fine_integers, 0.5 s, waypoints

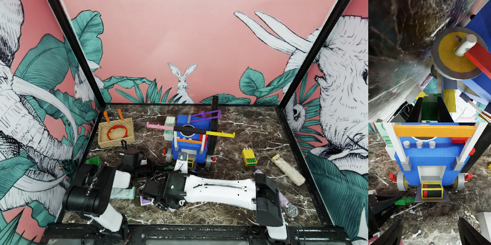R 205 56 176, 78 -14 -61, -16 -99 2, 71. L 281 139 53, 36 -83 -43, 66 -9 74, 18. Camera -122 55 888, 63 0 -77, 0 -100 1
20477,5635,17561,27363,-2121,13409,7100,28109,13919,5323,17557,9866,-1240,1791

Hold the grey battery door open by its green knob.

27720,3851,10537,27792,-1843,13157,7204,28098,13897,5323,17562,9867,-1243,480
